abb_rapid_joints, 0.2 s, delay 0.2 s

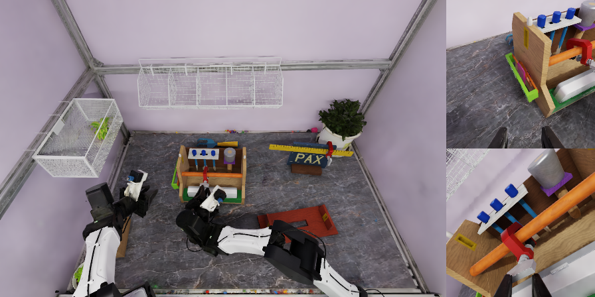R joints 67 136 91 23 67 61, 359 144 122, 99 -4 -12, -11 -74 -66, 17. L joints 26 68 39 -14 45 33, 332 328 167, 78 -42 -47, -47 -88 -1, 29. Camera -60 60 872, 64 1 -77, 0 -100 -2
T_ROB_R: MoveAbsJ [67.3,135.7,91.1,23.2,66.7,61.3], vmax, fine, tool0;
T_ROB_R: g_MoveTo 17.4;
T_ROB_L: MoveAbsJ [25.5,67.6,39.4,-13.6,44.9,32.6], vmax, fine, tool0;
T_ROB_L: g_MoveTo 28.9;

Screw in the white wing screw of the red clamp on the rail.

T_ROB_R: MoveAbsJ [67.6,135.6,92.0,17.1,66.3,-0.2], vmax, fine, tool0;
T_ROB_R: g_MoveTo 17.0;
T_ROB_L: g_MoveTo 29.0;
